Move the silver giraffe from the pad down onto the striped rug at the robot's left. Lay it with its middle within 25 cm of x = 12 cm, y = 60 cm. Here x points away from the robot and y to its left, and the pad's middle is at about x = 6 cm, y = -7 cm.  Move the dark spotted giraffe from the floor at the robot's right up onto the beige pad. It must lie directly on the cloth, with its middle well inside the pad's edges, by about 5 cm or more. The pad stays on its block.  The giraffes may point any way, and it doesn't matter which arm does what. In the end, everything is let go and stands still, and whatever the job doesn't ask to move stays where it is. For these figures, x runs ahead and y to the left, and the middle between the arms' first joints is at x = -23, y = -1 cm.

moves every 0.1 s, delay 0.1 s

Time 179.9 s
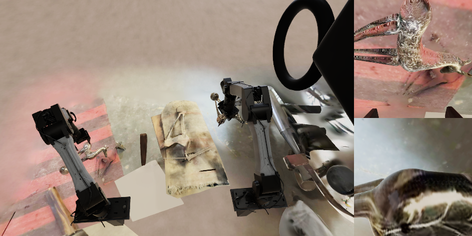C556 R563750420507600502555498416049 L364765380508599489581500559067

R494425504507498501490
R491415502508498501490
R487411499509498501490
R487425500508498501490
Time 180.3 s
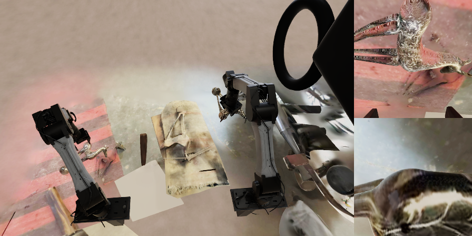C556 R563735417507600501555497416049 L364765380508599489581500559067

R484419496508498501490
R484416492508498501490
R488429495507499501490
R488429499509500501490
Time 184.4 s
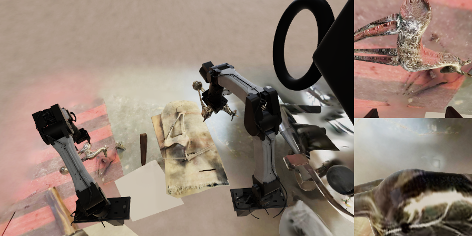C556 R534704397505600507562502422049 L364765380508599489581500559067

R466481476505502500490
R467479477505503500490
R468480477505503500490
R469481476505503500490
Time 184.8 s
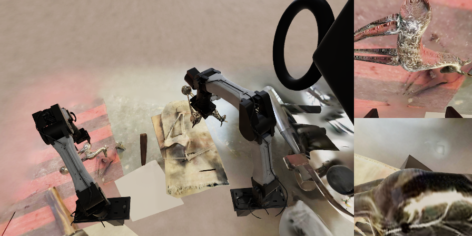C556 R520704389504600507564503423049 L364765380508599489581500559067

R470487477505502500490
R471493478505502500490
R477504482505503500490
R483513487504503500490
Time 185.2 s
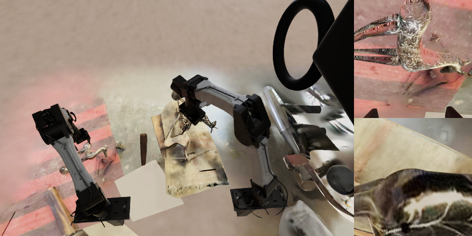C556 R509704381504600508565504424049 L364765380508599489581500559067

R491511495504503500490
R495511501505503500490
R497512504505502500490
R498514502504502499490
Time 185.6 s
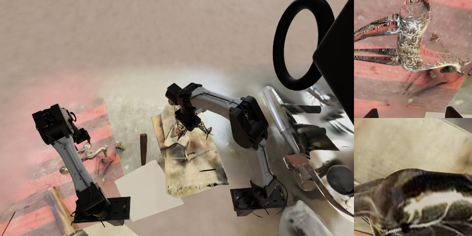C556 R505710378503600509563505423049 L364765380508599489581500559067

R498510502503501499490
R498509502503501499490
R500509502
R501510501
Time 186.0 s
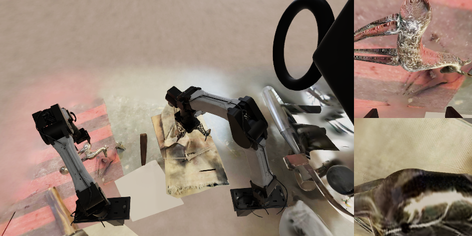C556 R505713378502599511563507422049 L364765380508599489581500559067

R501510501
R501510501
R502510501
R502507501
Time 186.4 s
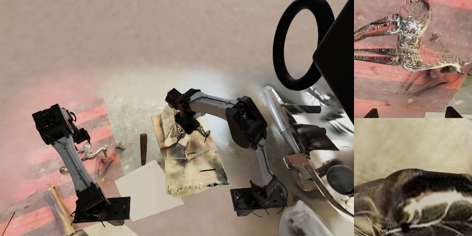C556 R505716378502599511562507422049 L364765380508599489581500559067

R502504501
R502502501
R502501500
R503501500
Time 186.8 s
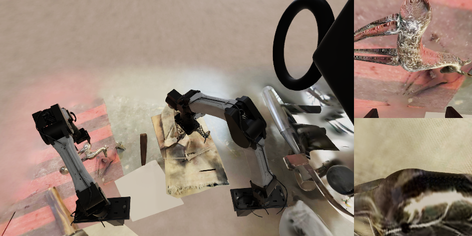C556 R504718378502599511562508422049 L364765380508599489581500559067

R503501500
R503501499
R502501499
hold
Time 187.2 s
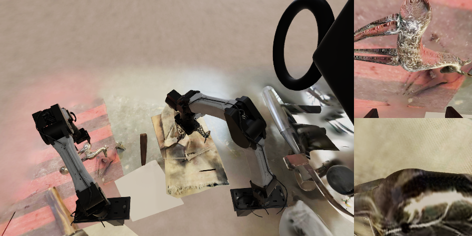C556 R505718378503599512562508422049 L364765380508599489581500559067

hold
R501502500
R501505500
R500505499499500500519
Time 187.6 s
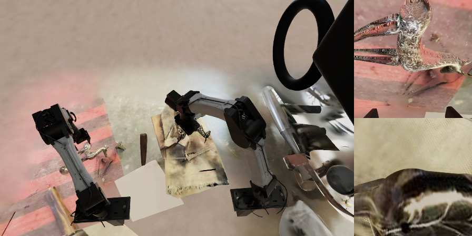C556 R505718378504599513562507422049 L364765380508599489581500559067

R500503500500500500519
R499501501500500501517
R498501500
R498501499
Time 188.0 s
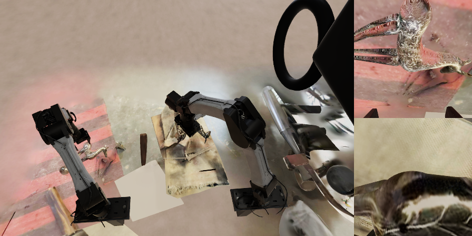C556 R506719379505599513562507422067 L364765380508599489581500559067

R498501499
R498494497
R499486495
R499478494
R498471494
R498456492
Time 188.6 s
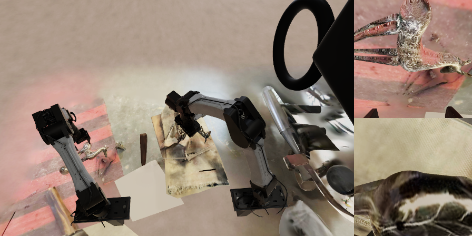C556 R506718378506599512562506422067 L364765380508599489581500559067

R499445489
R507435479
R516430469
R522440466
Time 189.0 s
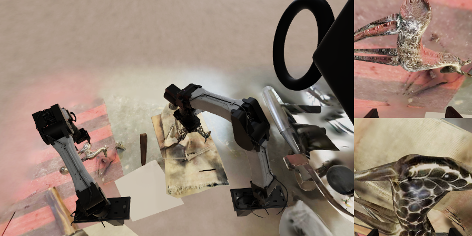C556 R505704376504599514562509422067 L364765380508599489581500559067

R522451468
R515471478
R509485486497500499500
R504493491
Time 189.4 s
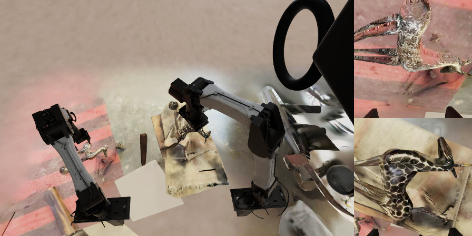C556 R510691369504599514562509422067 L364765380508599489581500559067

R502493494
R501493495
R500493495
R500493496
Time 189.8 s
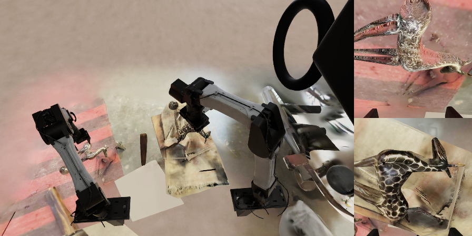C556 R511691368505599513562507422067 L364765380508599489581500559067

R499494497
R499495498
R499496499
R499498500
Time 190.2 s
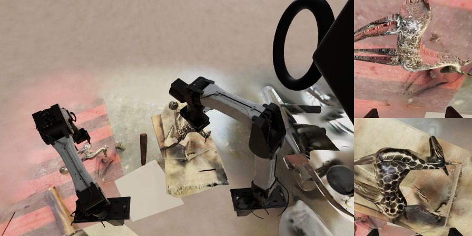C556 R511690367504599512563507422067 L364765380508599489581500559067

hold
hold
hold
hold
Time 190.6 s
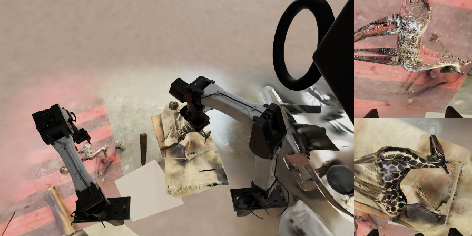C556 R511689367504599512562507422067 L364765380508599489581500559067

hold
hold
hold
hold
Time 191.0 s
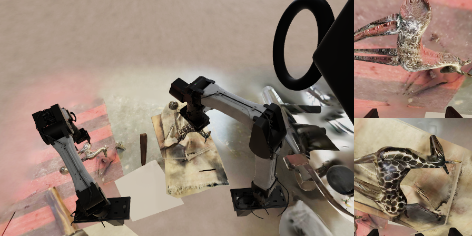C556 R511689367504599512562507422067 L364765380508599489581500559067

hold
hold
hold
hold
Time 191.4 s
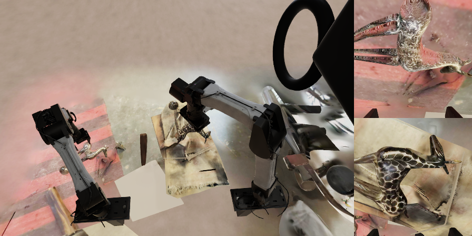C556 R511689367504599512562507422067 L364765380508599489581500559067

done
